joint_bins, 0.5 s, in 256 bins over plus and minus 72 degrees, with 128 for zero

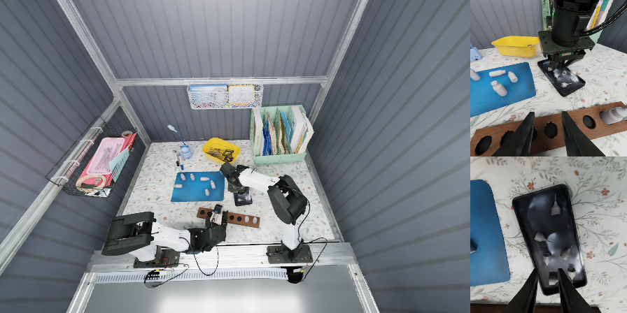R joints 41 107 75 -46 14 47, 318 -82 57, 29 -6 -96, -13 -99 2, 27. L joints -81 93 27 28 -55 -30, 183 3 81, 88 -33 -36, -35 -94 -2, 41. Camera -130 -60 892, 63 -1 -77, -3 -100 -1

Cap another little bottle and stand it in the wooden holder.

128 128 128 128 128 128 76 173 129 123 154 157 153 113
